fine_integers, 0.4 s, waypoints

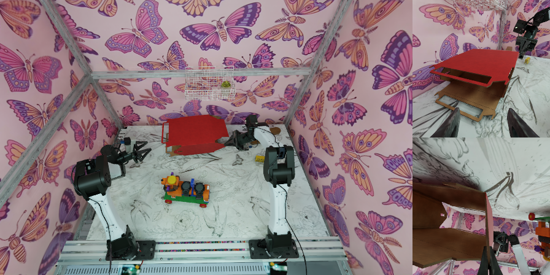R 489 -136 114, 11 79 -61, -99 3 -14, 2. L 458 293 149, 53 -85 0, -85 -53 1, 55. Camera -107 -27 906, 63 0 -77, -1 -100 -1
48940,-13620,11422,-16629,16040,6685,242,45849,29289,14885,16053,-8805,15963,5522

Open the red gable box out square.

48248,-13865,10218,-16399,18092,8267,0,45870,29269,14874,16057,-8800,15959,5616
